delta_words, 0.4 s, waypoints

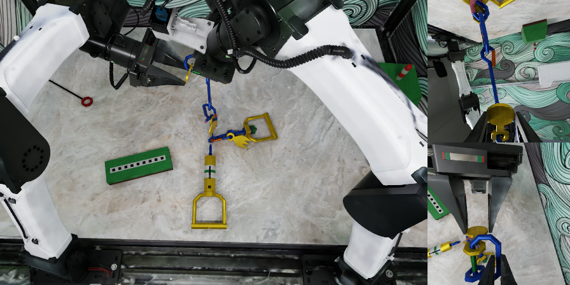R -25 397 359, -38 82 43, 30 -33 89, 6. L -73 444 359, 92 33 -22, 28 -17 94, 31. Camera 698, -2 91 42, 100 2 0

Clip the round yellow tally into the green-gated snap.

R left 1 near 1 ccw 1 close 6 L right 8 down 3 near 8 ccw 2 close 31
